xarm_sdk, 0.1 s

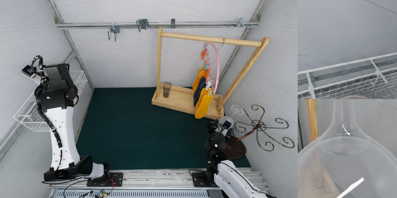R 250 -396 193, 73 -68 -1, -68 -73 0, 91. L 272 502 485, 39 88 -28, 92 -35 18, 40. Camera -130 40 866, 66 1 -75, 0 -100 -1
right.set_servo_cartesian([250.2, -396.3, 193.1, -164.3, -89.5, -58.5])
right.set_gripper_position(846)
left.set_servo_cartesian([271.9, 501.9, 485.4, 146.5, -70.7, 101.1])
left.set_gripper_position(369)

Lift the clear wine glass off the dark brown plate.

right.set_servo_cartesian([251.1, -396.0, 193.9, -236.5, -89.9, 14.3])
right.set_gripper_position(781)
left.set_servo_cartesian([271.6, 502.4, 484.5, 147.0, -70.7, 100.8])
left.set_gripper_position(370)
